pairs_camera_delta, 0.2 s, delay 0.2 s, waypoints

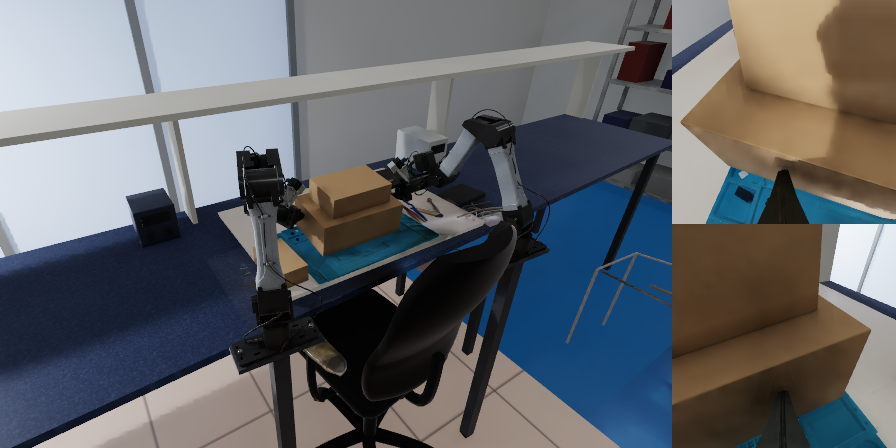R 167 -107 1457, -95 30 -6, -21 -47 86, 0. L -112 -25 1309, 60 6 79, 73 35 -58, 0. Camera 745, 0 -86 -51

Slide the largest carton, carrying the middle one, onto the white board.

R: position x=-48 y=-28 z=-9 rotation rx=+0.4 ry=-7.1 rz=-1.0 | L: position x=+12 y=-43 z=+11 rotation rx=+4.8 ry=+9.7 rz=+0.6
